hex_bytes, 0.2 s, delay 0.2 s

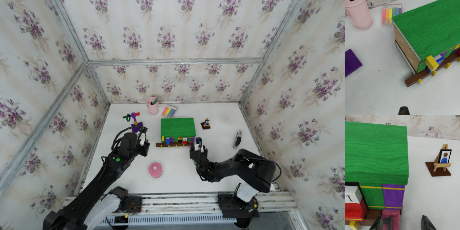R 151 801 431, -3 30 95, 100 -7 5, 45. L -143 706 394, 33 59 74, 91 0 -41, 0. Camera 884, 0 77 64, 100 0 0

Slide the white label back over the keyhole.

82F7CD83C8077F77F6861800800800800800800FFF
